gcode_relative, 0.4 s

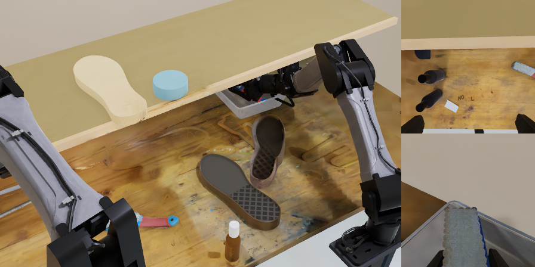R 619 -344 49, 81 50 -30, 52 -85 -1, 43. L 272 360 310, 44 1 -90, 1 -100 -1, 92. Camera -364 356 854, 66 -39 -64, -51 -86 0

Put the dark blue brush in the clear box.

T1 G91 G1 X1.3 Y-0.2 Z0.7 A-0.2 B-0.3 C-0.2 S58.3
